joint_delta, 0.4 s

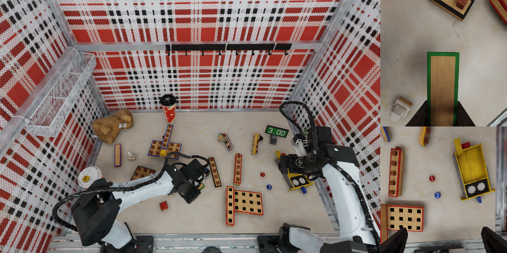R joints -10 65 68 -73 -2 -6, 231 -339 216, 34 -2 -94, -7 -100 0, 92. L joints -52 87 54 -40 0 -1, 192 53 80, 18 -23 -96, -78 -62 0, 31. Camera -122 57 899, 64 0 -77, -1 -100 -1

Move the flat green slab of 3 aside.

L469396364567496500487
